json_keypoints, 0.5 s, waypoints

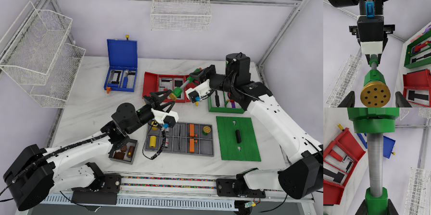R 365 -74 295, 54 71 -46, 28 36 89, 22. L 266 12 292, 63 -77 6, -29 -30 -91, 49. Camera -110 45 853, 51 0 -86, 3 -100 2
{"right": {"points": [299.4, -159.1, 350.1, 358.6, -81.9, 276.8, 370.5, -67.1, 314.0]}, "left": {"points": [190.3, 105.5, 284.8, 255.8, 2.0, 260.4, 275.9, 23.0, 323.0]}}

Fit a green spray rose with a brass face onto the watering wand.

{"right": {"points": [302.9, -170.5, 331.6, 376.5, -104.4, 263.0, 386.9, -101.5, 279.8]}, "left": {"points": [178.4, 118.7, 282.5, 244.5, 14.9, 261.2, 264.2, 37.7, 323.5]}}
